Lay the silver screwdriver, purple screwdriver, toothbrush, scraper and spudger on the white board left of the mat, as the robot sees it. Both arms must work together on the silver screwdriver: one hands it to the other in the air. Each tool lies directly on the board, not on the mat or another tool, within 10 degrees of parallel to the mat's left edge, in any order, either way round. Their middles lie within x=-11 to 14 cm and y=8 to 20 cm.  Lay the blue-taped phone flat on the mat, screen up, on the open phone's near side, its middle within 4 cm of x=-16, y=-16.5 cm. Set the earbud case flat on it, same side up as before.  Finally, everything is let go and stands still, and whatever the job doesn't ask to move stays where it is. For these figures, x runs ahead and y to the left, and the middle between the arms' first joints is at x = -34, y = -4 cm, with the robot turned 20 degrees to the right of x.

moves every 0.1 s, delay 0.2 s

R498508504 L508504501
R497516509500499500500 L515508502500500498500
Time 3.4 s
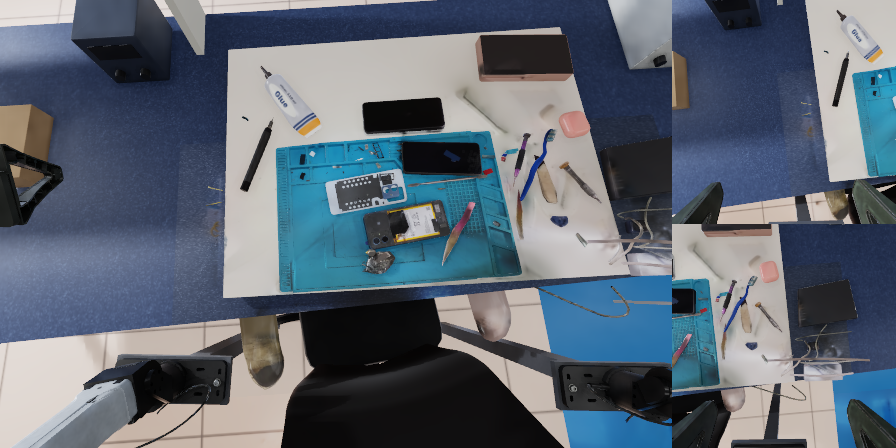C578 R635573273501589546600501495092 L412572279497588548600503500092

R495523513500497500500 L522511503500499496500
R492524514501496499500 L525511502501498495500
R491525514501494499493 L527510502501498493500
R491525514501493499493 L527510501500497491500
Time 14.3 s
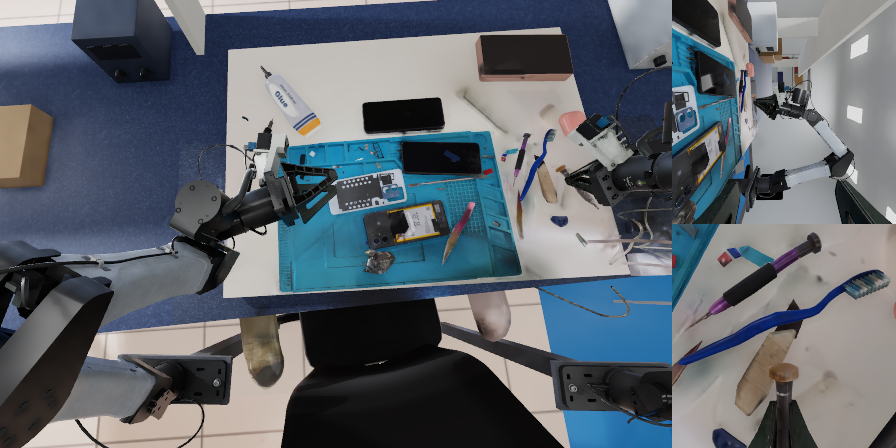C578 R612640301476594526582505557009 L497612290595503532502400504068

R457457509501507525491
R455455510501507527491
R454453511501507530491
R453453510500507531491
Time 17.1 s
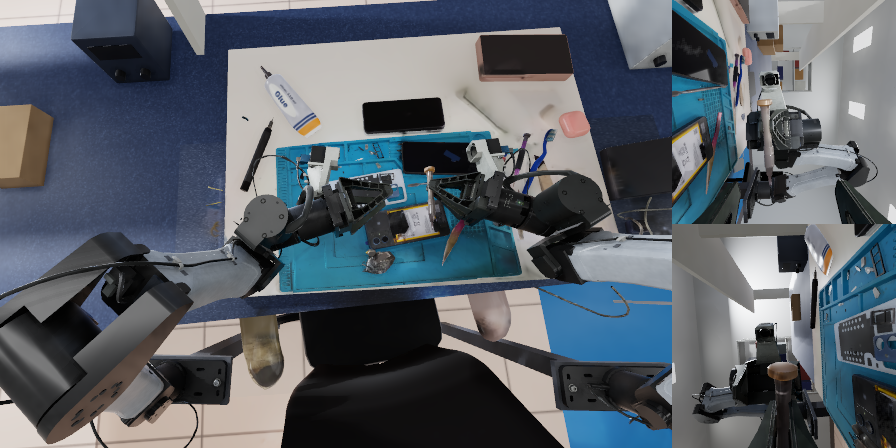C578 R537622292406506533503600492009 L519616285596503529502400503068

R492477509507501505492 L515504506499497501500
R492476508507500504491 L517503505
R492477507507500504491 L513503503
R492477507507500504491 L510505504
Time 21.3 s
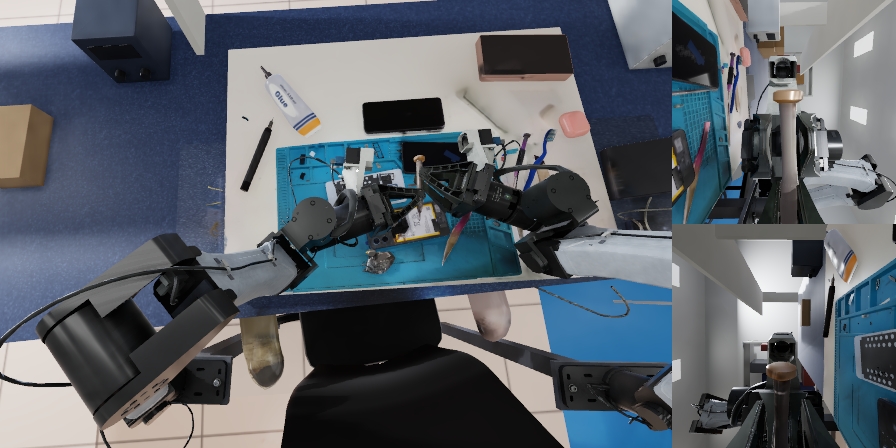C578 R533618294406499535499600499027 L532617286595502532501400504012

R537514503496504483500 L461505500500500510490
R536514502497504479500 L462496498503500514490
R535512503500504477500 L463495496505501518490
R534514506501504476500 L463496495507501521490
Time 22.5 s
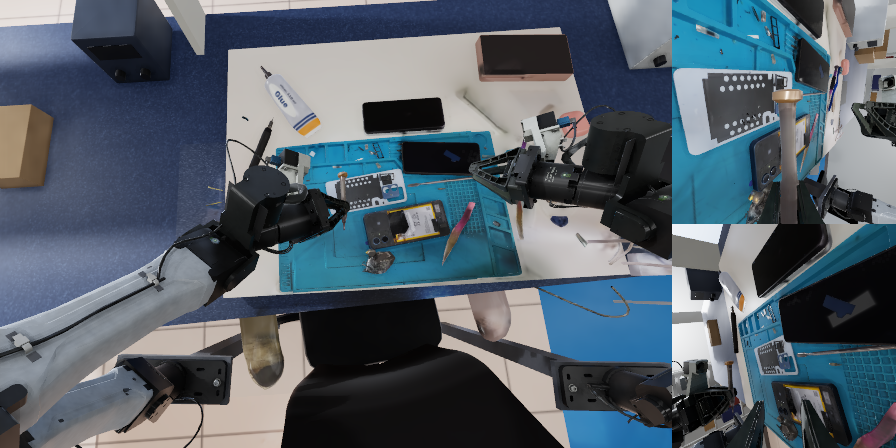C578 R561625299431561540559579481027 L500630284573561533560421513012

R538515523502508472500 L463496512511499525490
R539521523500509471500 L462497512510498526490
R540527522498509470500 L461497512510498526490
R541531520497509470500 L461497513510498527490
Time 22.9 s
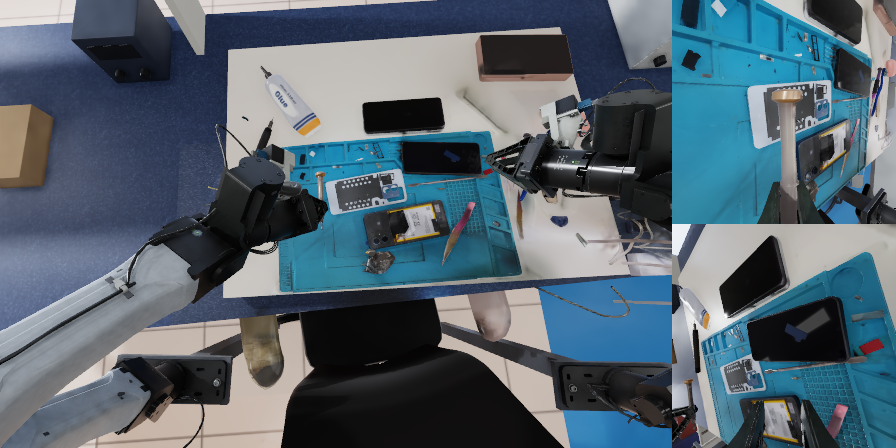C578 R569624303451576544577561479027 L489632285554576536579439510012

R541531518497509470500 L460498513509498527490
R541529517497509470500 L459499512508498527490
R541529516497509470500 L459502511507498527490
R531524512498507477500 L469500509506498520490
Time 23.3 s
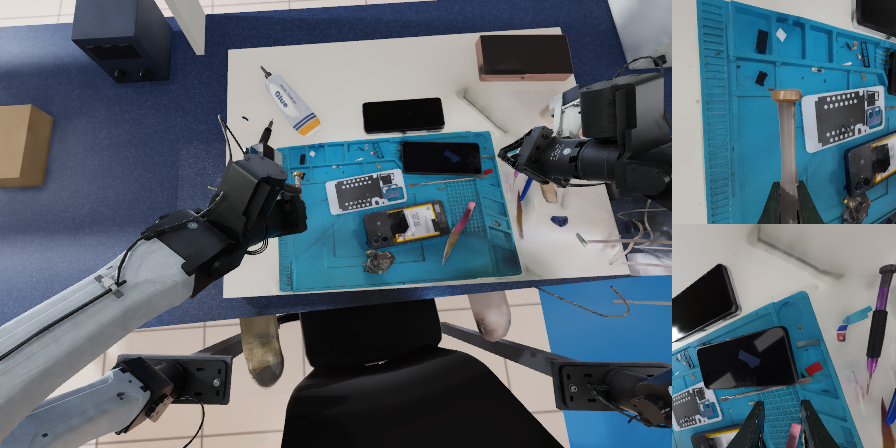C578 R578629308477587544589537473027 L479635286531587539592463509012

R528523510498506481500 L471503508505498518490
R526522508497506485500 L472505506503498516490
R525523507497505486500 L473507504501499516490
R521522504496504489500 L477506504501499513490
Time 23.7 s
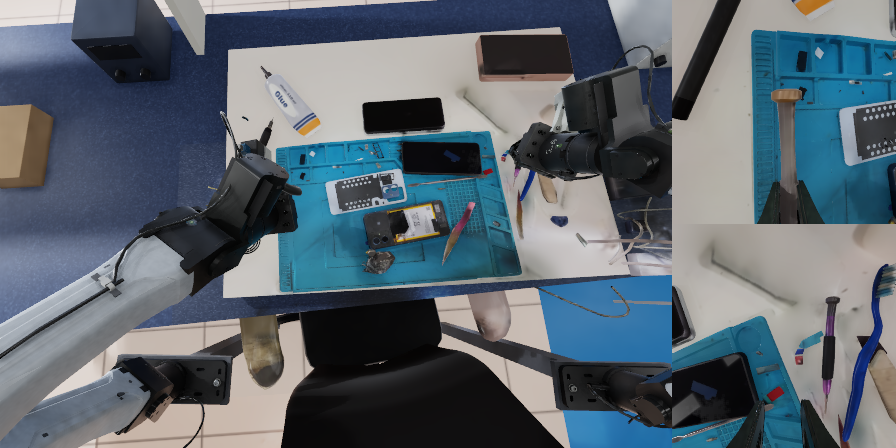C578 R585632311497590544593519468027 L471636288514589544598480510012

R517519502496504492500 L479504504501499510490
R513516502497503494500 L481504503501499507490
R512515502497503495500 L481505502500499506490
R511516501497503495500 L482506500500500506490
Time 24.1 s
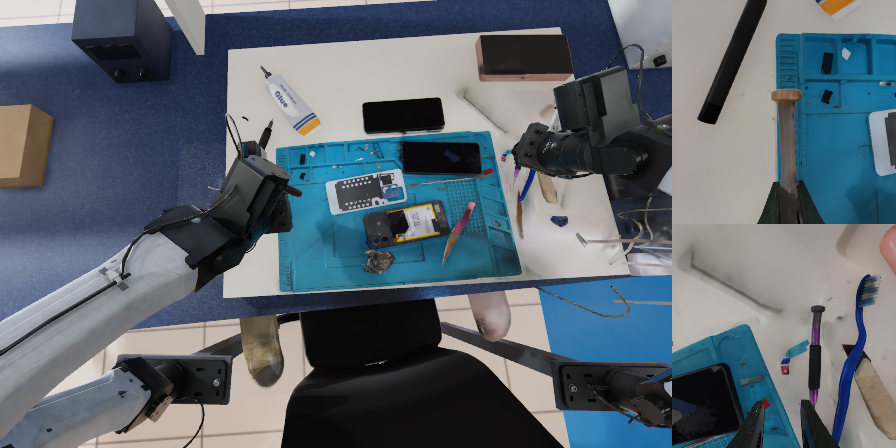C578 R588633312504590543594512467027 L467637289505589545599490510012

R511516501497503496500 L482508499500500506490
R509514499497503497500 L481510497499500506490
R506508499498502498500 L481511495498500506490
R503504499 L483511494498500505490
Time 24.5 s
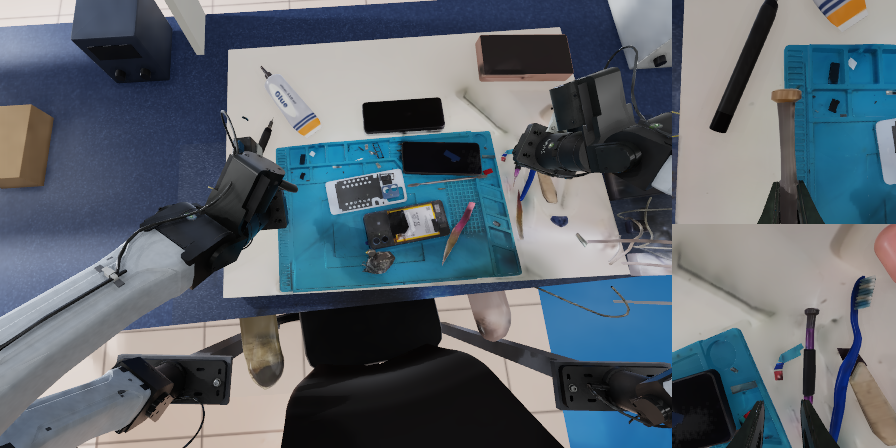C578 R589636313507590542593509465027 L465637291503588547599491510012

R501502499 L486510494498500505490
L487509493498500505490
L487509493498499504490
L487509493497499504490
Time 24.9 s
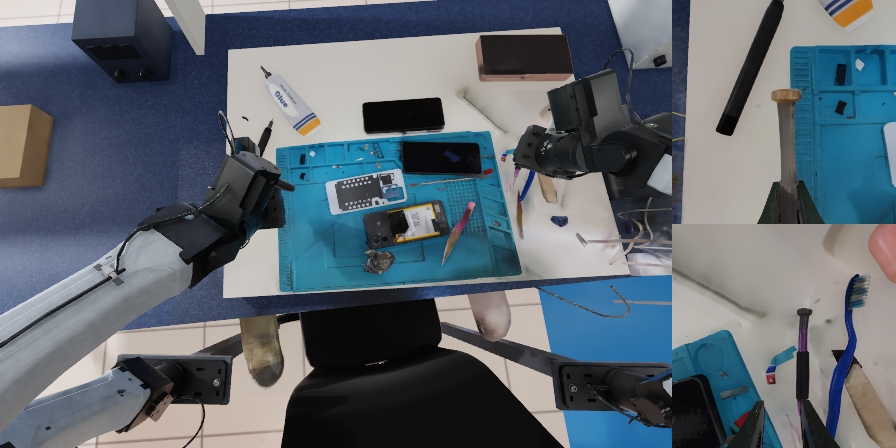C578 R590637313509591541593507465027 L463638291502588548599492510012

L490506495498500503490
L494502497
L496502497
L498500498
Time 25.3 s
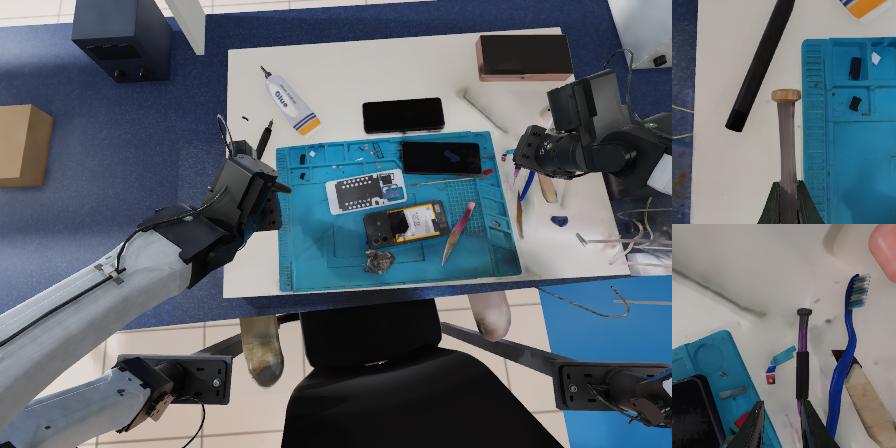C578 R590637313509591541593507464027 L461639290499589546599495511012

hold
hold
hold
hold
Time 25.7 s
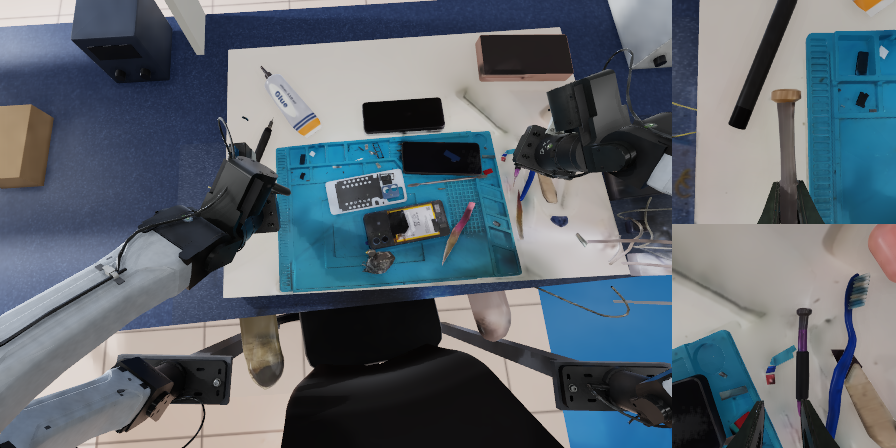C578 R591637313509591541593507464027 L460640290498589546599496510012

hold
hold
L501498501
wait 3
R505508498498501499505 L499505500499499500490
R509515496496501499505 L497510500498499501490
R510518495496502499500 L496513500497499502490
R508518494495501499500 L497517499496500502490
R504518493495500499500 L499521499495500502490
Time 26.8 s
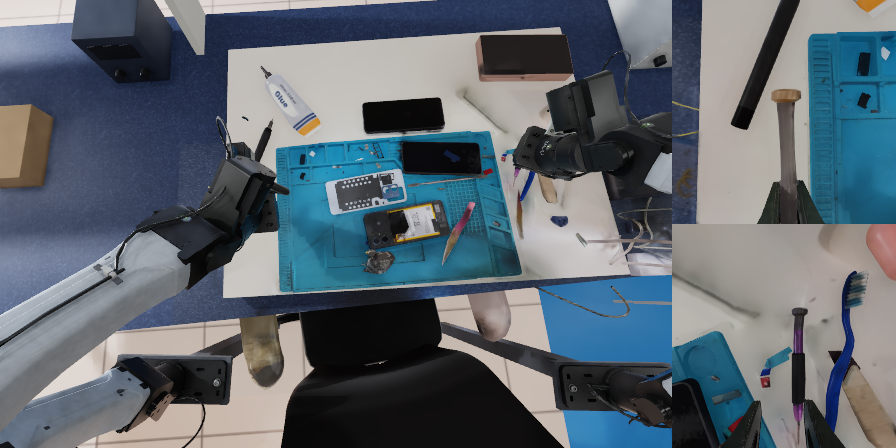C578 R593640313510592539593506462031 L459640290498589545599497511012

R502517492496499499500 L500521499495500502490
R501513493497499499500 L501518499495501502490
R501512493497499499500 L502516500496501501490
R501513493497499499500 L502515501496501501490
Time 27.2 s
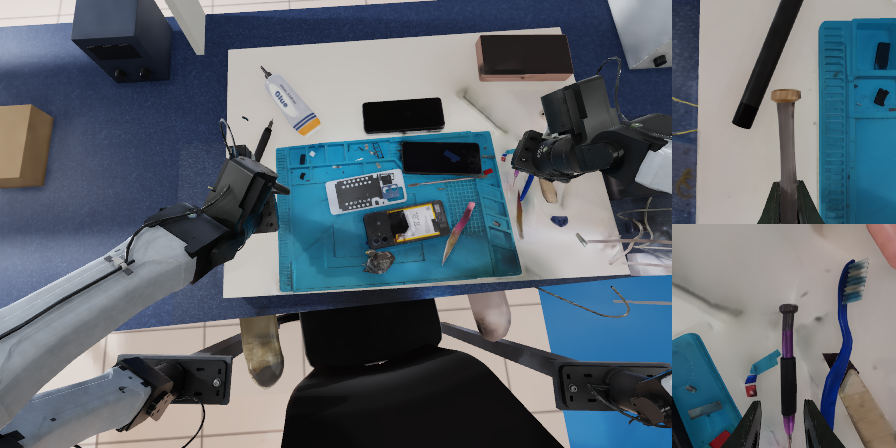C578 R593643312512593536592503462031 L458644289496591542599499512012

R501512493497500499500 L503513502497500501490
R501511494 L504511502
R501510494497499499500 L504510503498501500490
R501510494 L505509503
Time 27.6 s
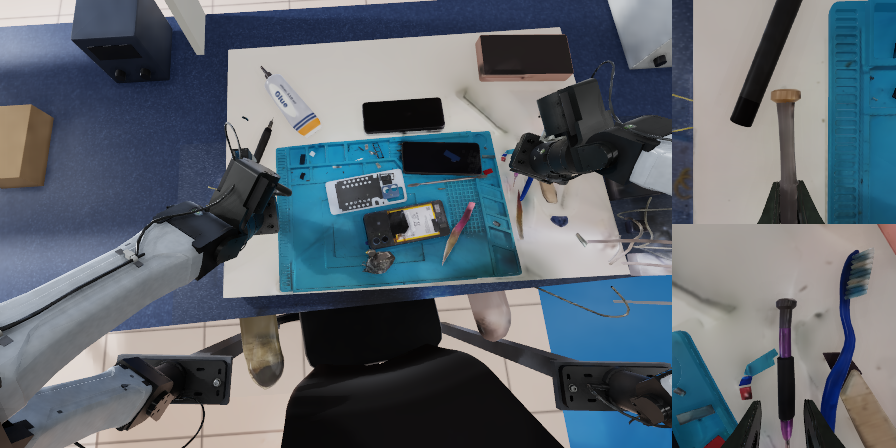C578 R594645312512593534592502462031 L458646289494592540599501512012

R501510494 L505510503
R500507495 L505508504
R500506495 L505507503
R500506495 L504507503
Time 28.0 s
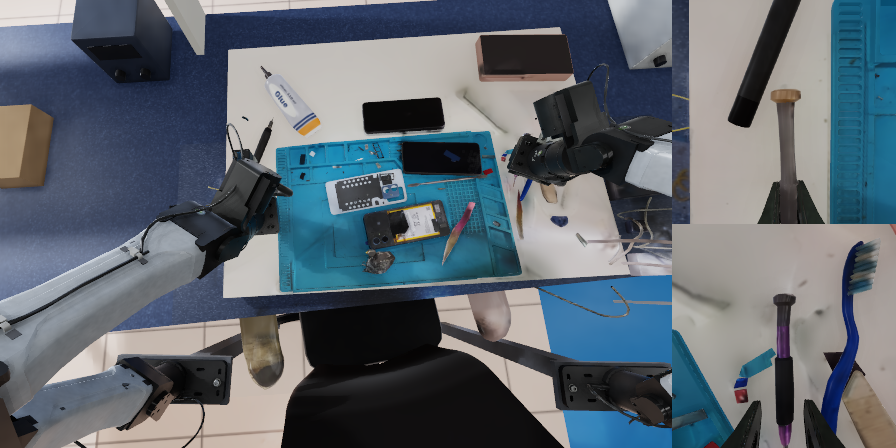C578 R594646311513593533592501462031 L458647289494592539599502512012

R500506495 L504507503
R500506495 L504507503
R500505495 L504505502
R500504497 L504501503
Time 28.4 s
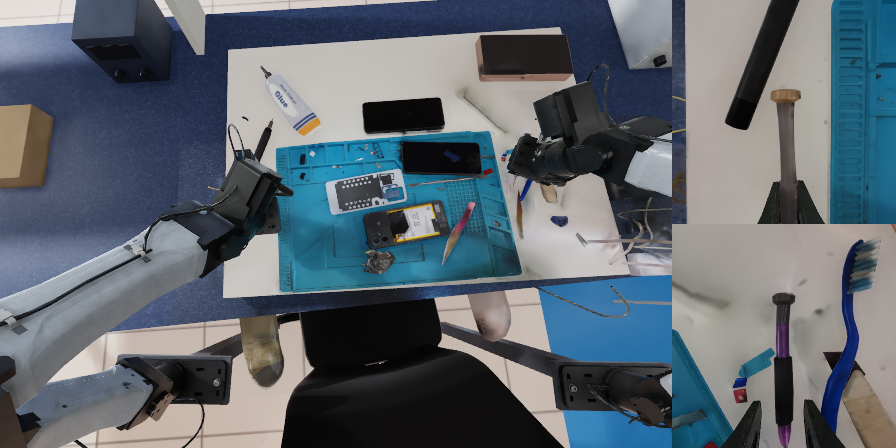C578 R594647311513594533592501462031 L458648289494592539599502511012

R499502498 L504498503
R499502498 L504498503
R500502498 L503498502
R500502498 L502498502
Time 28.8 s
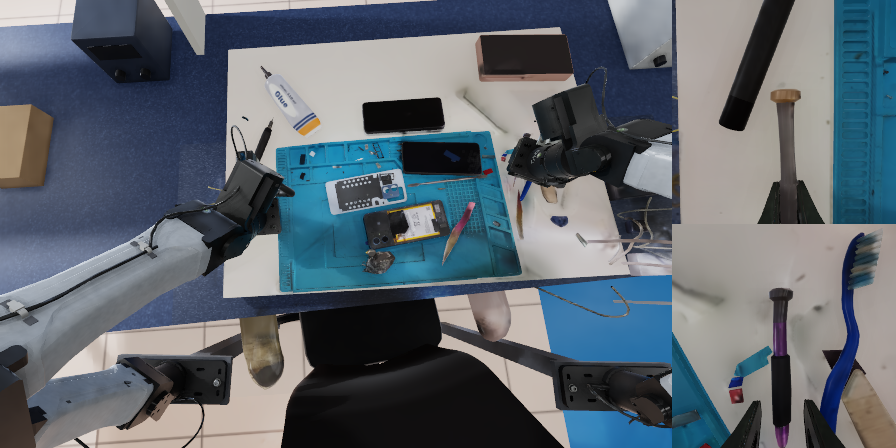C578 R594647311513594533592501462031 L458650289494592538599502511012

R500502498
R500502498
R500502498
R500502498
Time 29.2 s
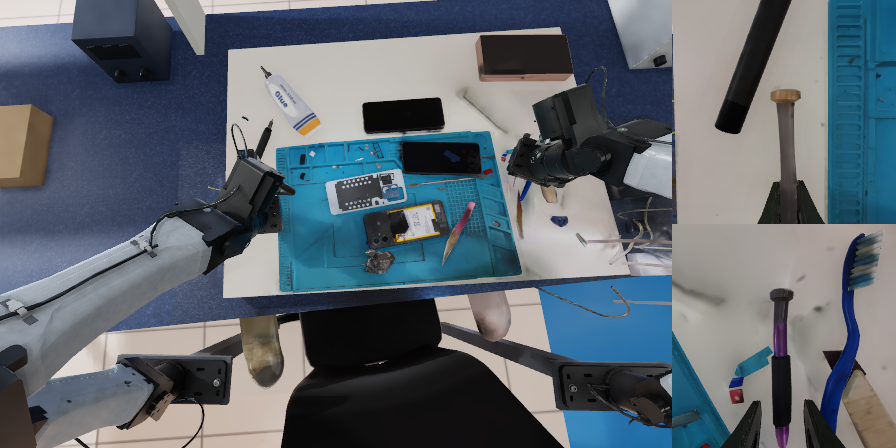C578 R594647311513594533592501462031 L459649289495592538599501511012

R500502498499500500469 L500500500500500500514
R500502498499500500469 L500499500500500500512
R501502497499500500490 L500498500500500500510
R501502497499500500490 L500497500
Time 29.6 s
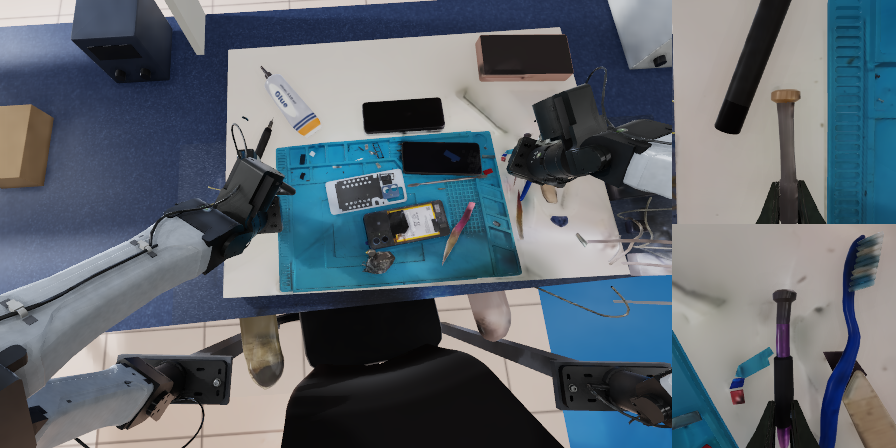C578 R594647311513593533592501462011 L459649290495592538599501511019

R501497497500500500490 L499492499502500499500
R500493497 L499486498503499499500
R500478497504500502490 L499472498507500497500
R501462498508500503490 L498459498510500495500
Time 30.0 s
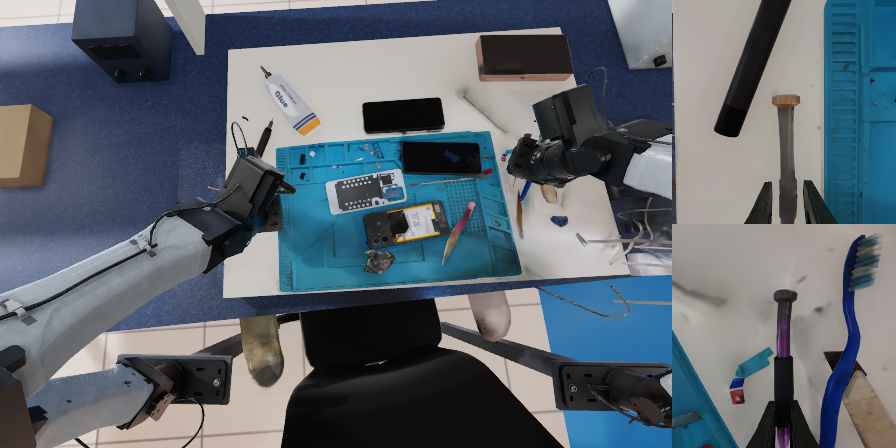C578 R594647311513593533592501462011 L459648290495592539599501511024

R491458497508500506490 L506464498508500496500
R478456501509499509490 L513479495503500498500
R470459500509498516490 L519490497499500497500
R464464496508496522490 L525489501500499494500
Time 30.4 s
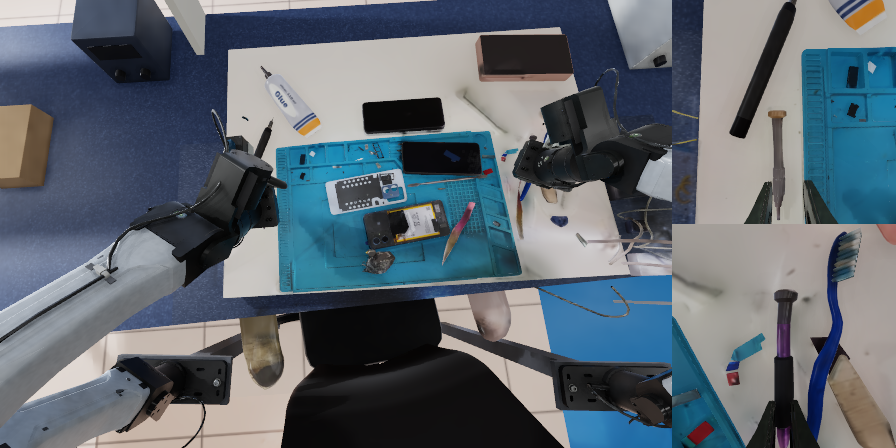C578 R594644309511593535593503462011 L461637292500588547599494510024

R463464495508495527490 L526491502500499490500
R461462495508495529490 L528494499498500487500
R461461493507494530490 L530494499497501484508
R461461493506494531490 L533492501497502480508
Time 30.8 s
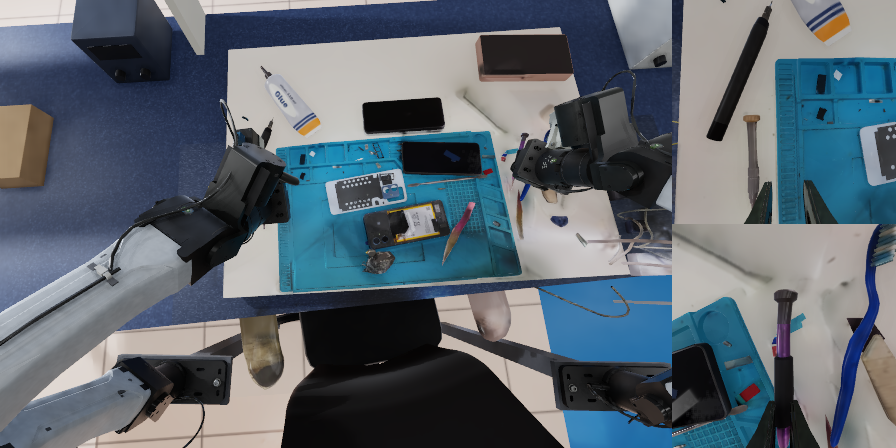C578 R587639306493592540592521466011 L467633293506587548599488509024

R461462492506493531490 L535492500497503477508
R461461491506493531490 L534493499496503475500
R462461489505493531490 L533495497495504473507
R463460489505493531490 L530497496493504473505
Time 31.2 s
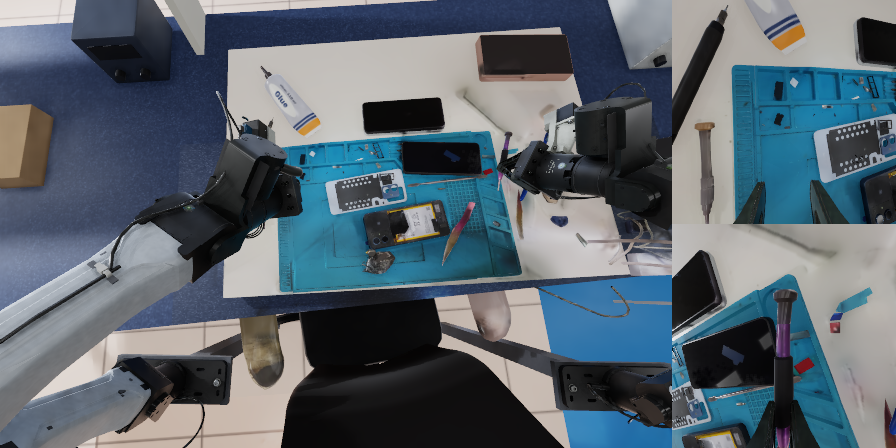C578 R577634304467584544584547473011 L477630295524584549595469506034

R464460488505493532490 L528502492491504473507
R464460487504493531490 L527508489490505474505
R465460485503492531490 L526510487489506474507
R465460485503492531490 L525511487488506475505
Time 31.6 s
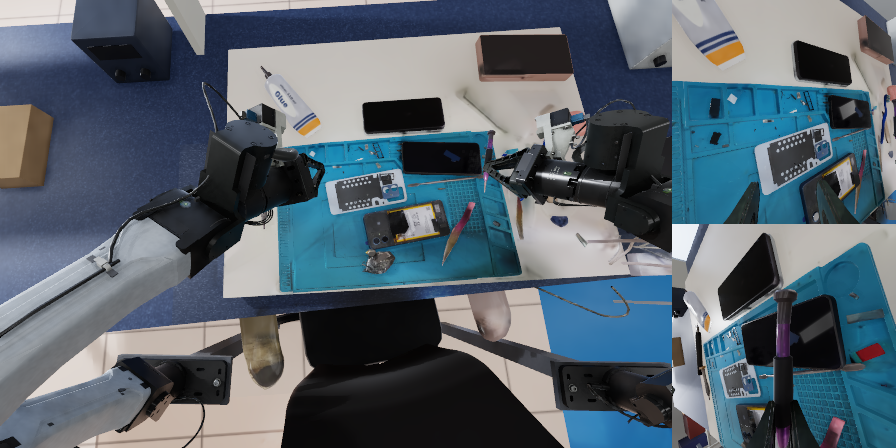C578 R567630302442567546568571481011 L488623300550570550581442500043

R464461483502491530490 L525510487488506475507
R463464481501490529490 L525509487488506474505
R463470481500490529490 L524510486487506475506
R464479481497490528490 L524511486486506475500
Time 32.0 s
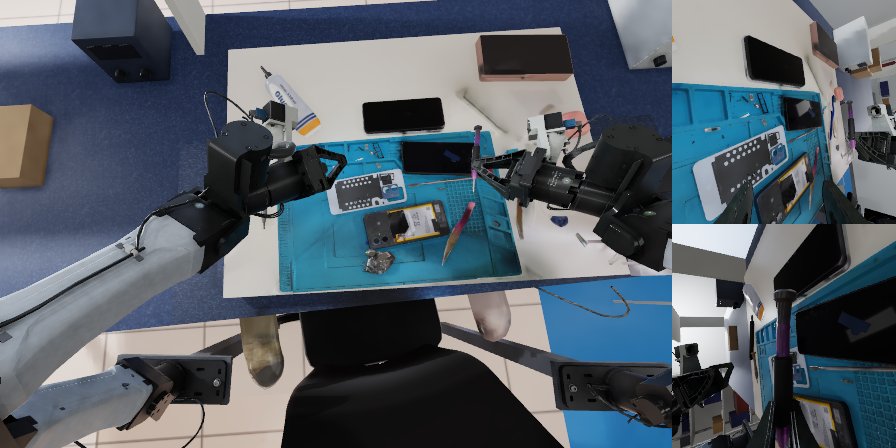C578 R557620300421538547541591494011 L499619302573549546558419495052

R465490481494490525490 L524512487486507476507
R465492483493490524490 L524513487486507477505
R465496487494492519490 L525514485485508479506
R466501490493493514490 L526514486485507481500
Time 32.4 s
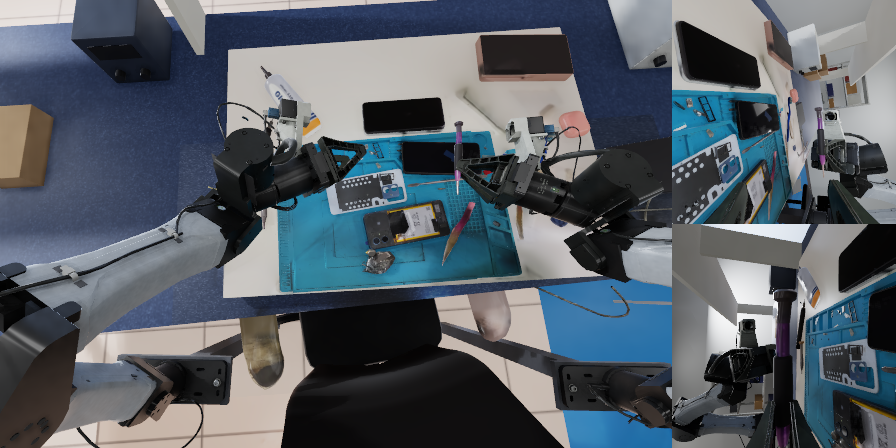C578 R547616297410513542516599503011 L506616304586528543535406492059

R467502495495496509490 L529512486486507484500
R467497501498498507490 L530507490488506486500
R475486507502500506490 L531500494491505488500
R485479510504501505490 L531497496492504490500
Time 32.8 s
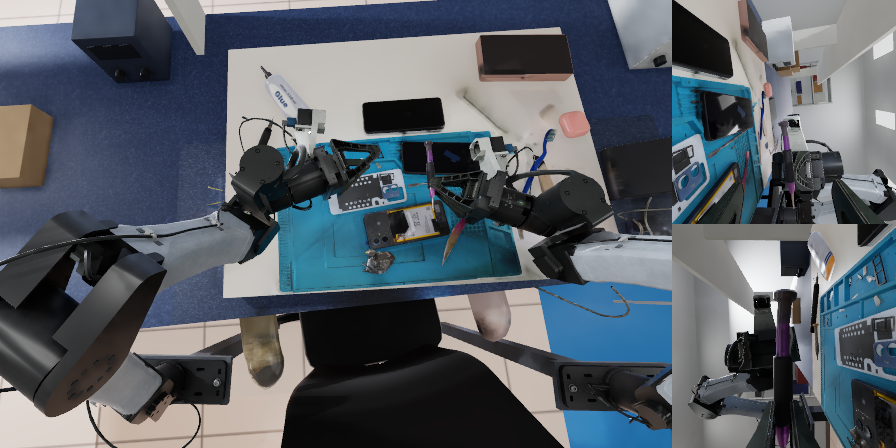C578 R538622292406505535504600495011 L514618303592512537514401497063

R491477511505502505490 L521500496493503494500
R492477511505502505490 L519502496494502496500
R492477510505501504490 L518503497495501497500
R492478509505501504490 L519503498496500498500
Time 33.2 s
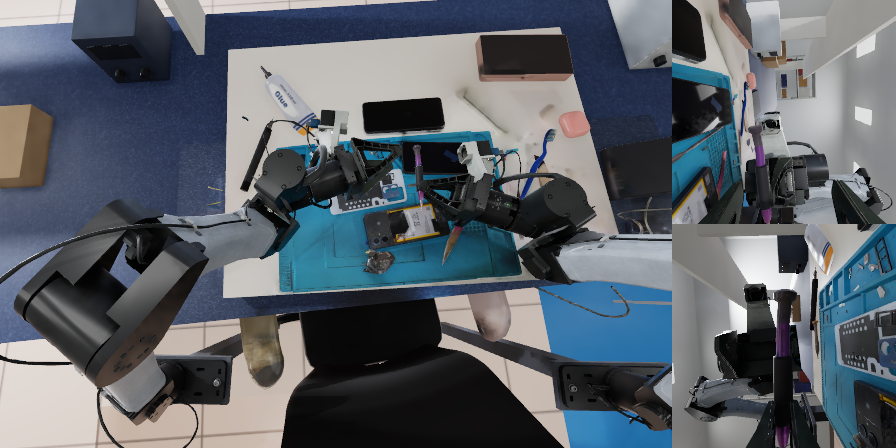C578 R535623292406505535503600493011 L523616302595504532504400501063

R494482506504500503490 L515504497497500499500
R496488503503500502490 L512504498497499499500
R498491501 L511505498497499500500
R499493500 L512506498497499500500
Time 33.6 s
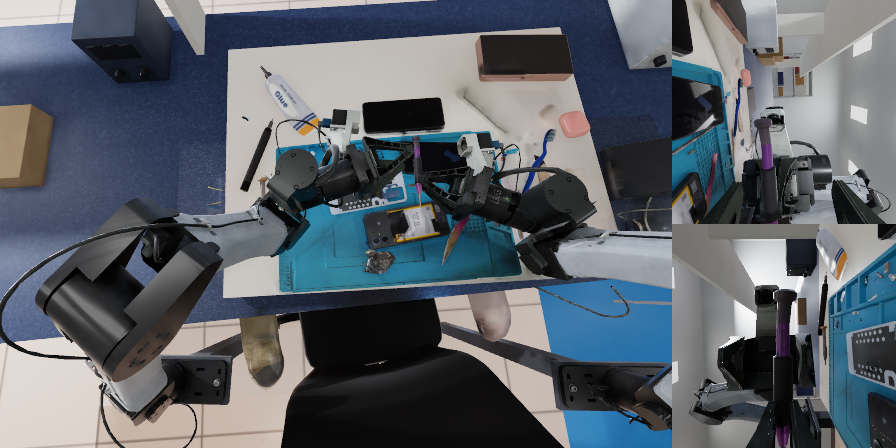C578 R533620294406502535500600497011 L527616302595502531502400501063

R499495500 L512506497497499500500
R500495500 L512507498496499501500
R500495500 L511508498496499501500
R500496500 L508507498496499501500
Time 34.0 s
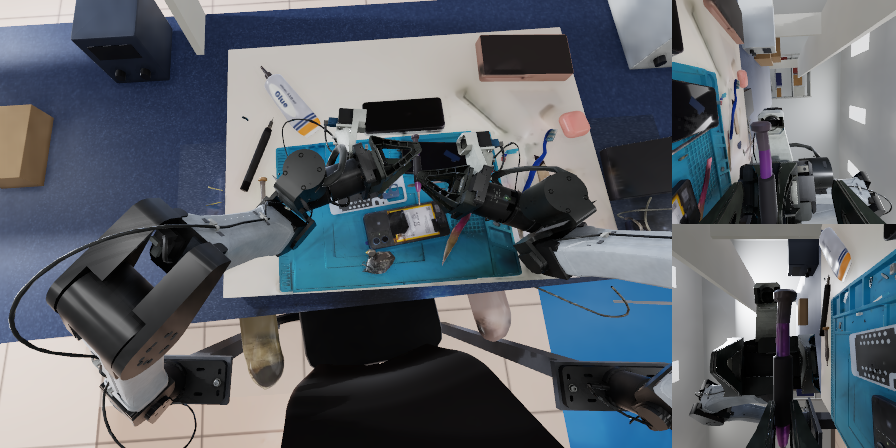C578 R533619294406501535500600497011 L530615302595502532501400501063

R500496500 L506508497496500501500
R500496500 L504508497496500501500
R500496500 L504507497497500500500
R500496500 L504508497496500501500
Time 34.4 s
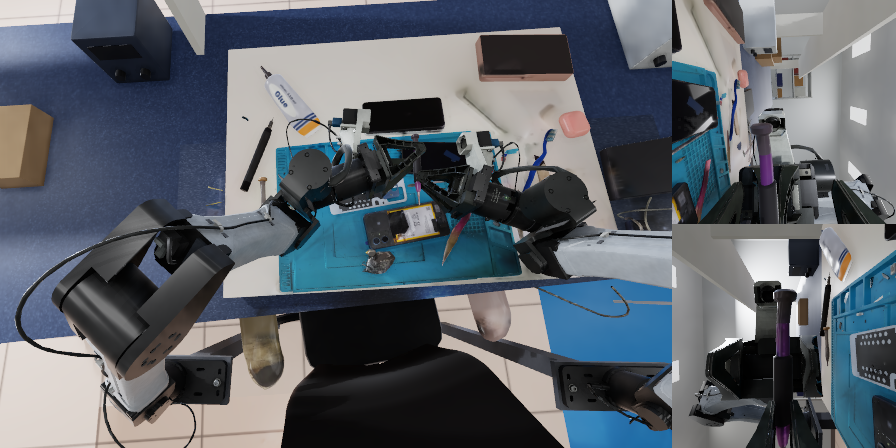C578 R533619294406501535500600497011 L531615302595502532502400501063

R500498500 L504508497496500501500
L503505497
L502503498
L500503500
